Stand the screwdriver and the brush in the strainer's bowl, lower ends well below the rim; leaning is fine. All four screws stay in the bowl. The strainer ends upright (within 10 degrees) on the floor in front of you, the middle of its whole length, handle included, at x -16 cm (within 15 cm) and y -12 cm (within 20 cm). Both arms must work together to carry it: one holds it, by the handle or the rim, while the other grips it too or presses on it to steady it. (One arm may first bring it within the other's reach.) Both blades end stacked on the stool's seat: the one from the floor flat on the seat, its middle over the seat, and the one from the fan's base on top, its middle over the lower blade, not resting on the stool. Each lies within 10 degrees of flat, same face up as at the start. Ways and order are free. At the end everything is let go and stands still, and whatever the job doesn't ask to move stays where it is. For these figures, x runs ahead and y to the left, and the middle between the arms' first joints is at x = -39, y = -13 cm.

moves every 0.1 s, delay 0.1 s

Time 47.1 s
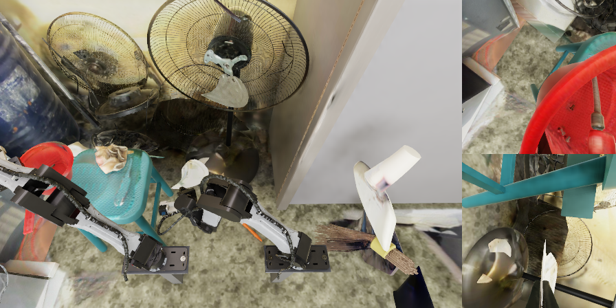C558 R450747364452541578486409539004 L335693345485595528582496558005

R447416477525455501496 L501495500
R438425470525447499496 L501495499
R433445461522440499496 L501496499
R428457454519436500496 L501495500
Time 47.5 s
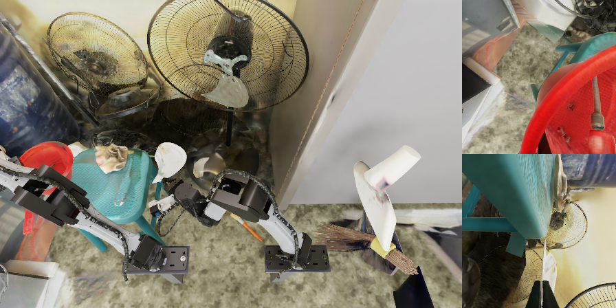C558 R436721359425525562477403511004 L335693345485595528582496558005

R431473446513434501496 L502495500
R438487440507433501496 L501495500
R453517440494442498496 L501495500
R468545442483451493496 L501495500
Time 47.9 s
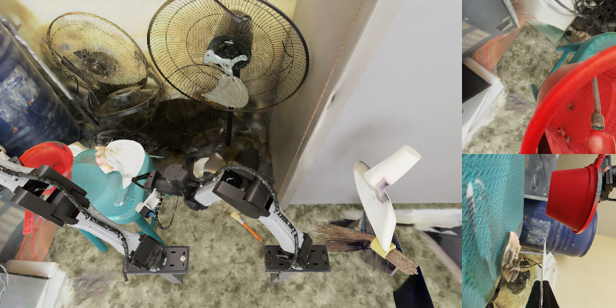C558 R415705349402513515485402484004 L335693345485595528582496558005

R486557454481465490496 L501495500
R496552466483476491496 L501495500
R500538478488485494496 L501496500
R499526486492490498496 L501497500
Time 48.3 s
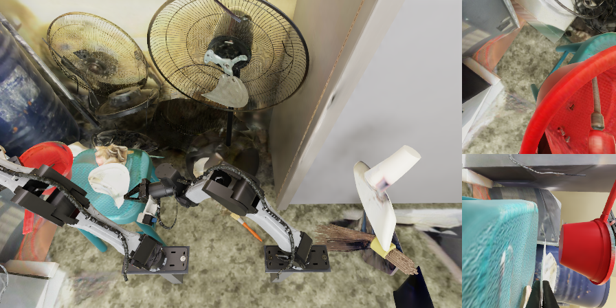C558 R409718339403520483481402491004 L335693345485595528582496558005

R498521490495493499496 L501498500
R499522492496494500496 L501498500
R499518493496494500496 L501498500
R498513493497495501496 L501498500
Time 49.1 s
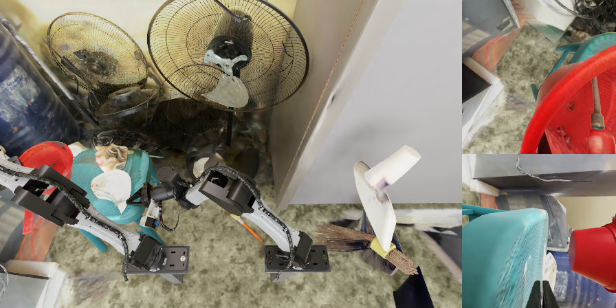C558 R410723337404521480480402494004 L335693345485595528582496558005

R498508494497495501496 L501498500
R498509493497495501496 L501498500
R498509494497495501496 L501498500
R499509494497495500496 L501498500
R499509494497495500496 L501498500
R498509493497495500496 L501498500
R499509493497495500496 L501498500
R499509494497495500496 L501498500
R499509494497495500496 L501498500
R499509494497495500496 L501498500
R499509494497495500496 L501498500
R499509494497495500496
R498509493497495500496
R499509494497495500496
R500507495497497500496
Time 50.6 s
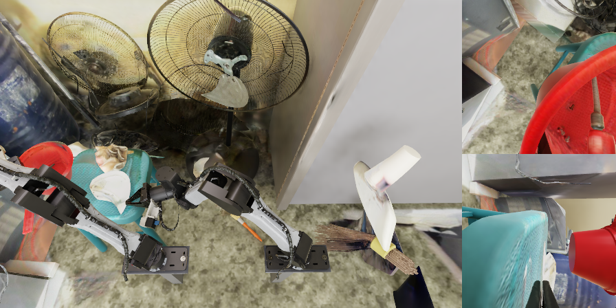C558 R409724337405521478480402494004 L335693345485595528582496558005

R500503497498498501496
R500502498
R500502498
R500503498
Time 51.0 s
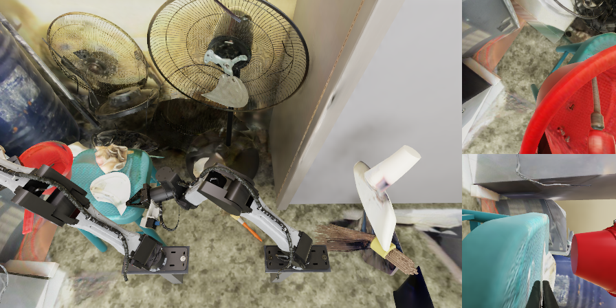C558 R409725336405520477480402495004 L335692345485595528582496558005

R500504498
R500504498
R500504498
R500504498
R500504498499498500514
R500503498499498500512
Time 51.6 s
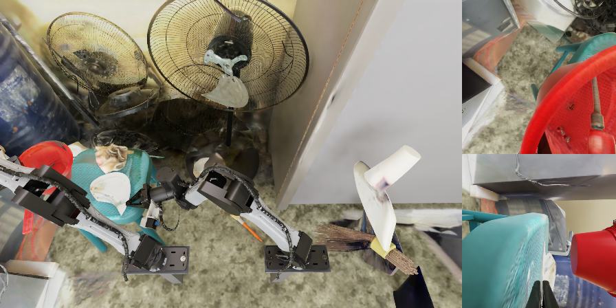C558 R409725336405520476481402495005 L335692345485595528582496558005

R500501499499499500510
hold
R510503502
R520504504
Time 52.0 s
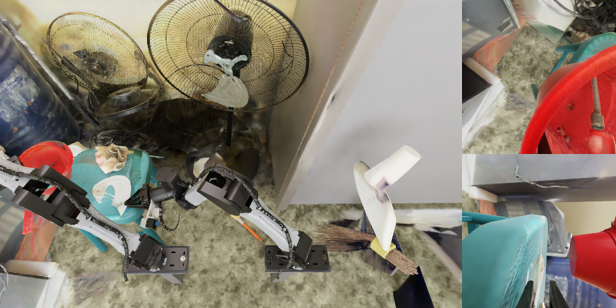C558 R409724336405519475482402495016 L335692345485595528582496558005

R533503508496501497500
R540499511493502495500
R536488516477507486500
R529480518463512479500
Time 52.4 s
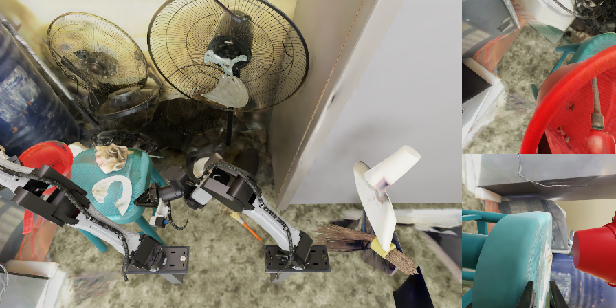C558 R416727337405520476481402497016 L335692345485595528582496558005

R521473516450519473500
R518472513443523469500
R518478512439529466500
R519483515438534464500 L501500500
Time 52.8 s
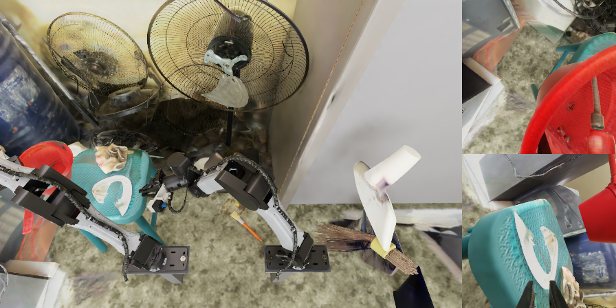C558 R422716344407531480464417541016 L335692345485595528582496558005

R522484516439539463500 L517497508499508502496
R526483515441543463500 L534494515499515504496
R530480514444548464500 L553489522499521505496
R534479513446551465500 L560483526501523506496
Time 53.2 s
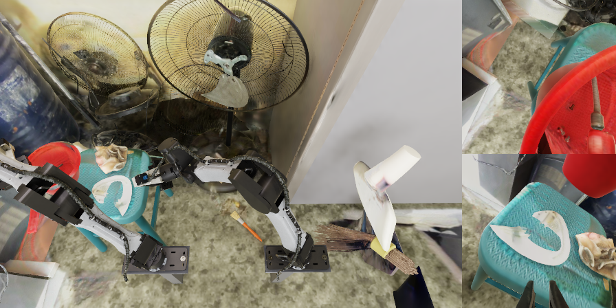C558 R424708350414549489468464587016 L343693347489596527586495551005

R538477511450556467500 L561484525502523505496
R541475509453559468500 L561490523502522504496
R546473507457562470500 L562496522502522502496
R549469506461565472500 L564500522502522501496
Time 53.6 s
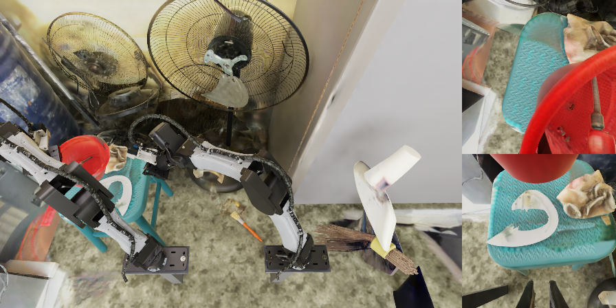C558 R429699357428569502514511598016 L365688355493595530596499528005

R551470503466568475500 L565502522502522501496
R553473501470570477500 L565503521502522501496
R553485500475565480500 L564509521502522500496
R552496500479560481500 L563513520502522500496
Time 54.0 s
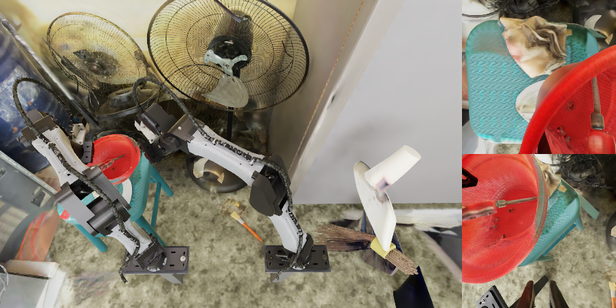C558 R436680360443580519568533565016 L389689362500595530600499503005

R546508499485546483500 L553515518502519500496
R538510498490534485500 L544515516503516500496
R529512495494521487500 L523508512503509500496
R522510496496512490500 L508503509503504500496
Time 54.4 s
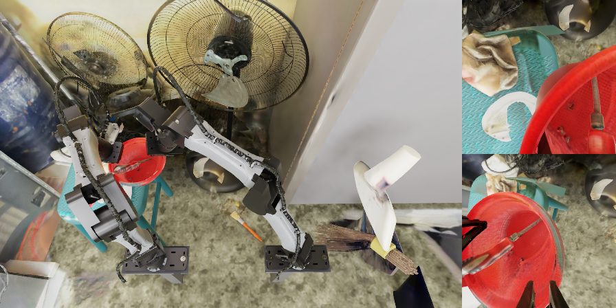C558 R444677362459587527590534528016 L406694366507595529598498483005

R516509496498506491500 L499499507503501500496
R514508497499504492500 L498499506
R512507498500502493500 L498500505
R511507498500502493500 L498500504
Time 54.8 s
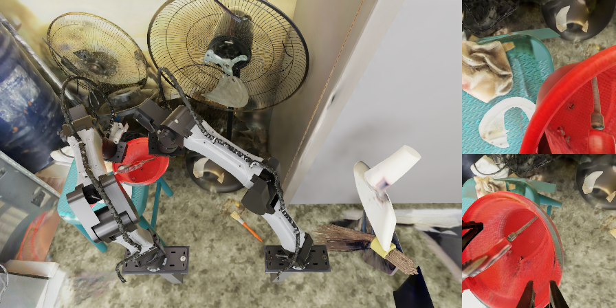C558 R447678361464589527593532518016 L409694367507595530598499479005

R511507497500501493500 L498500504
R511507498501501493500 L498500503
R510507498501501493500 L498500503
R510507498501501493500 L498500503
R510507497500501493500 L499500503
R510507497500501494500 L499500504
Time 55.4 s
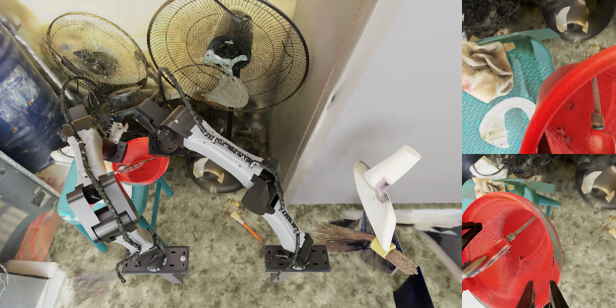C558 R447678361465589528593531518016 L409694367507595530598499479005

R510507497500501494500 L499500504
R510507497500500494500 L498500503
R510507497500500493500 L498500503
R510507497500500493500 L498500503
R510507497500501494500 L499500504
R510506497500501494500 L499500504
R510506497501500494500 L499500503
R510506497501500494500 L499500503
R510506497501500494500 L499500503
R509505497501500494500 L499500503
R509504498501501494500 L499500503
R509504498501501494500 L499500503
R509504498501500494500 L499500503
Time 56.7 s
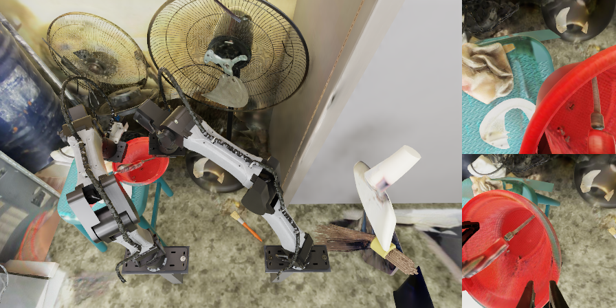C558 R447679361465590527594531517016 L409694367507595531598499479005

R509504497501500494500 L499500502
R509504497501500494500 L498501502
R509504498501500494500 L498501501
R509504497501500494500 L498501501
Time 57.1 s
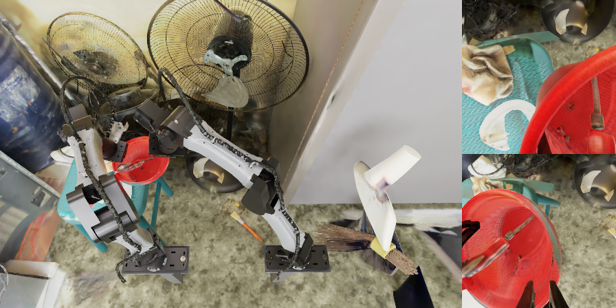C558 R447679361465590527593531517016 L409694368508595532598499478005

R509504497501500494500
R509504497501500494500
R508514499501501494530
R508525500501502493530
R506536502501503492517
R503533505503503495500
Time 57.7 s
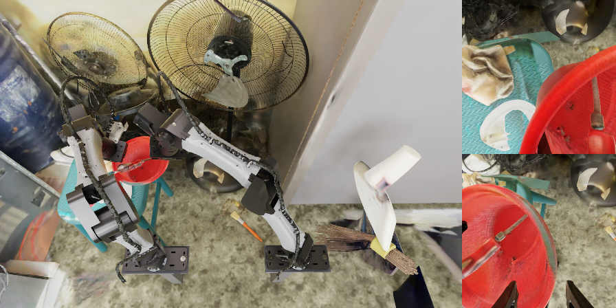C558 R448685361470592526595527516045 L409694368508595532598499478005

R497523508504502499500
R494519510504502501500
R493511510504501501500
R496511509503501500500
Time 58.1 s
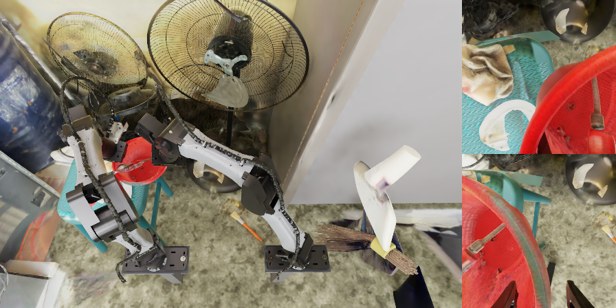C558 R446694362472592527596525515046 L409695368508595531598499479005

R500511506502501498500
R503512504501501497500
R506511502501501496500
R507511502500501496500
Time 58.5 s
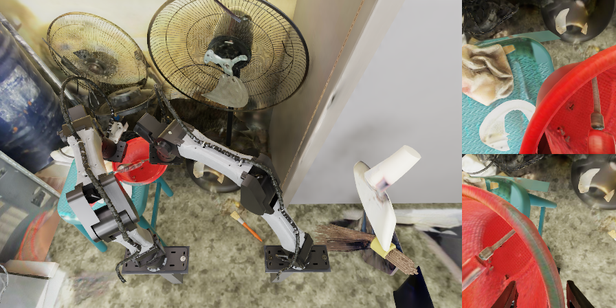C558 R444694364469590529595528516046 L409695368508595531598499479005

R507510501500501496500
R507509501500501496500
R507509501500501496500
R508509501500501495500
R508509501500501495500
R508509501500501495500
R508509501500501495500
R508509501500501495500
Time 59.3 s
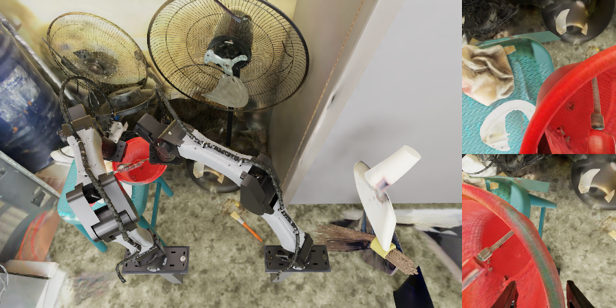C558 R444695364469590529595528516046 L409694368508595531598499479005

R508508500500501496500
R507507499500501497500
R505505499
R503500500
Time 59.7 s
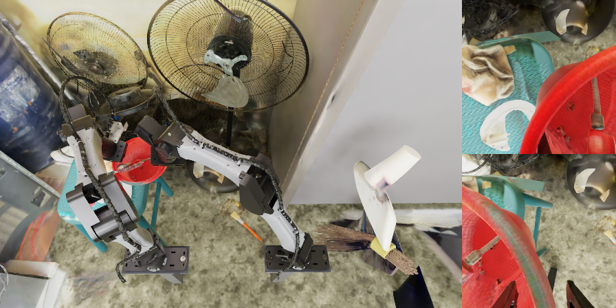C558 R445697364472591530596525515046 L409694368508595531598499479005

R501497500
R501497500
R501497500
R501497500
R501497500
R501497500
R501497500
R501497500
R501497500
R501497500
R500496500
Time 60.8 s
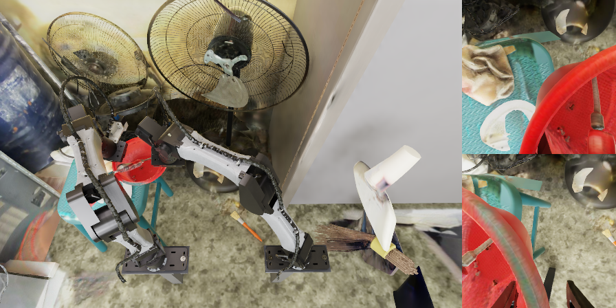C558 R446698364473592529596523515046 L409694368508595531598499479005

R500496500
R499495500
R499495500
R499495500500500501492
R500495500500500501492
R499495500500500501484
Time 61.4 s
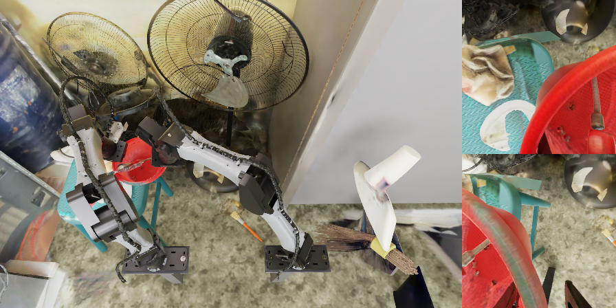C558 R446698364473592529596523515041 L409694368508595531598499479005

R499495500500500501484
R500495500500500501484
R502496498500500499484
R504497498499500498487
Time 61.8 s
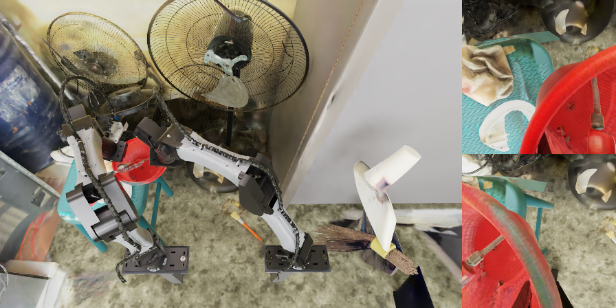C558 R444697364471591530595526515018 L409694368508595531598498479005

R507498498499500497490
R508499498499499497491
R506498498499496497492 L498499501
R504498496500493497494 L496499502501502503495
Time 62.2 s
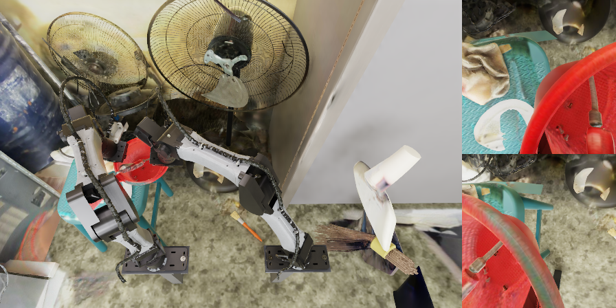C558 R445697365472591532596527509007 L410694367510595531598496480005

R503498495500492497495 L496499502501502504495
R503498494500492497495 L496499502501502504495
R518498491500494497494 L511499501501504504495
R532498488500497497494 L526499501501506504495
R554501482499499496494 L548504498501508503495
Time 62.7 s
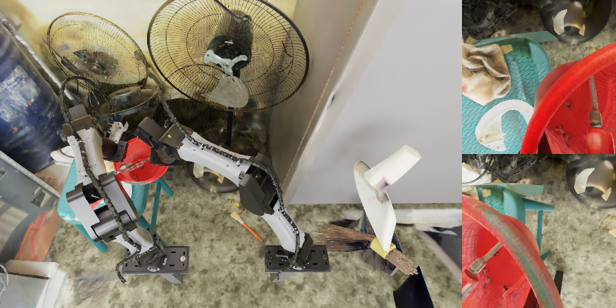C558 R446698365471590532596528507007 L411694368509595531598497479005

R567504478500500495494 L561509495501509501495
R569515477500501496494 L563520494502510502495
R565523477501502496494 L560528496503510502495
R557535479501502497494 L554540499503510502495
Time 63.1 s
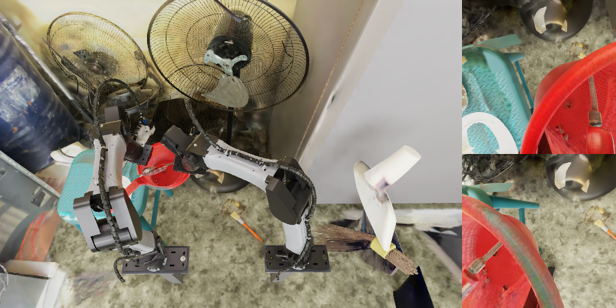C558 R466701360476591534596527497007 L432698366513595528595496468005

R550542481501502497494 L549546501504511503495
R542549483502502497494 L541553503504511503495
R537553484502502497494 L537556504505511503495
R532558485502503497494 L532562506505512503495
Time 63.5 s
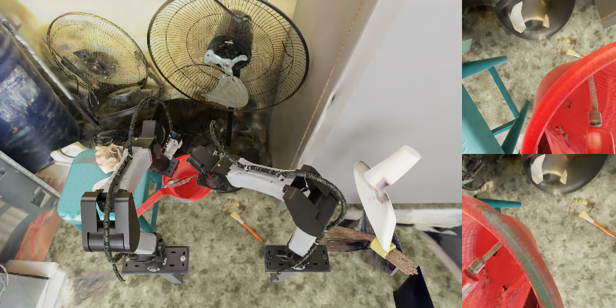C558 R483717353480592535595526486007 L450714364516595525591495458005

R529561486503503497494 L530565506506512503495
R525563488503504497494 L525567507506512502495
R519566489503504498494 L520569508507512503495
R514568489503504498494 L516571508507512503495
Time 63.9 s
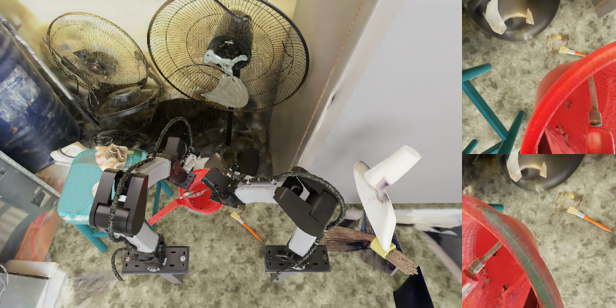C558 R494737348485592536593525475007 L462735363520596522585494448005

R511568488504505498494 L514570508508513503495
R508568489504505498494 L512570509508514503495
R506568490505505499494 L511569510509514503495
R504569491505505499494 L510569510509514503495
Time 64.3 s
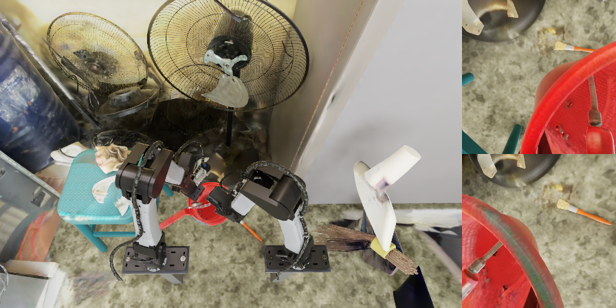C558 R498761344490593536590524464007 L468759361523596518579492439005

R503568491505506499494 L510568510509514503495
R501568493505507499494 L509567512510515502495
R500568494505507499494 L509567513510516502495
R498568493505507499494 L508567512509516502495
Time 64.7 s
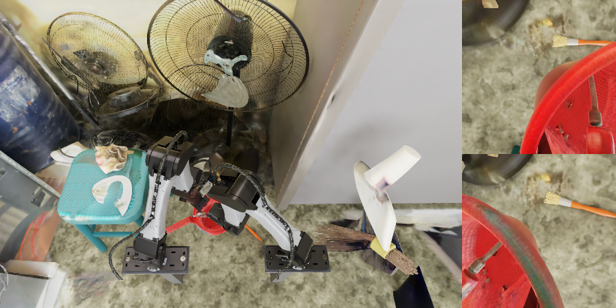C558 R500785340494593537586523455007 L471784361525595516572492431005

R498569492504507499494 L508567510509516502495
R497567492504507499494 L506565510508516502495
R497566491503507499494 L506564509508515502495
R497556492503505499494 L505555508507514502495
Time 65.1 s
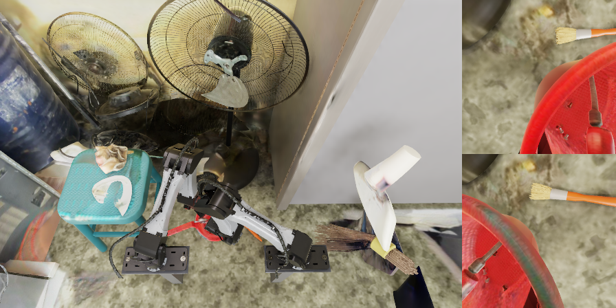C558 R500809338499592539580524445007 L473807362527595514564493423005

R498547493502503499494 L504546507507512502495
R499534495 L503533506507509502495
R499527496 L501527506507507502495
R500520496502497499494 L500520504506506502495
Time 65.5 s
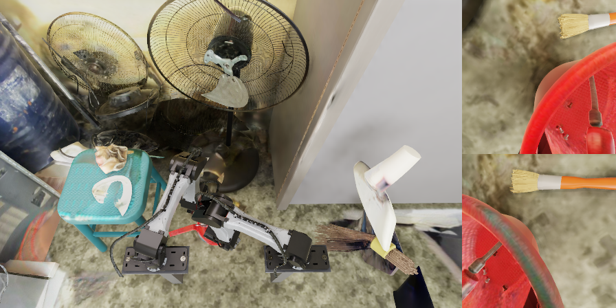C558 R499823337502592540577524440007 L474822363528595513559494419005

R499516496502497499494 L499516504506505502496
R499510496501497499494 L499509504506505502496
R499505496501496499494 L499505504506505502496
R499502496501496499494 L499502503506505502496
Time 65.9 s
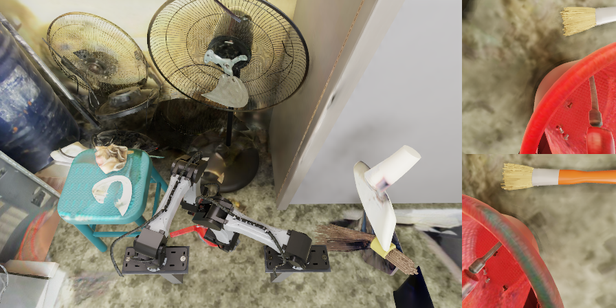C558 R499829337502592540576524440007 L475827363529595513558494419005

R499502496501496499494 L499502503506505502496
R499502496501496499494 L499501504506505502496
R499502496501496499494 L499502503506505502496
R499502496501496499494 L499502503506505502496
R499502496501496499494 L499501503506505502496
R499501498500499499540 L499501502503502501538
R498499500499501500540 L500499500500500500538
R500499501499502500528 L500499499499499500526
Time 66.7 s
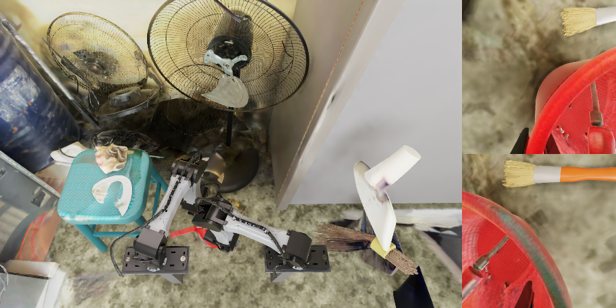C558 R498829336501591541577526441031 L475827364529594515557495418028

R505499503499504499500 L498500490497499501500
R505487499499504499500 L494488484496500501500
R505474495499504499500 L490475483496500501500
R509459491497500497500 L486459490499501501500
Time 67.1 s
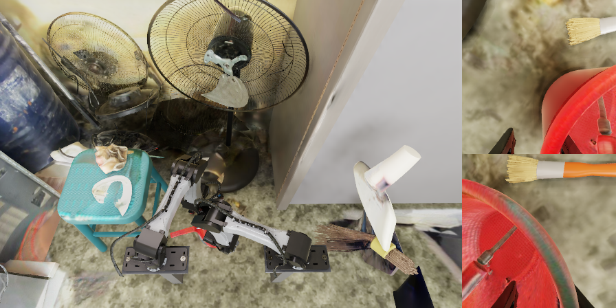C558 R499828335501591541578525442046 L475826365530594516557496418041

R505450492496496497500 L483449502504502500500
R518457499491483493500 L477460535519511502500
R532469503486470488500 L472474561532519505500
R544485504482460486500 L467495577542528513500
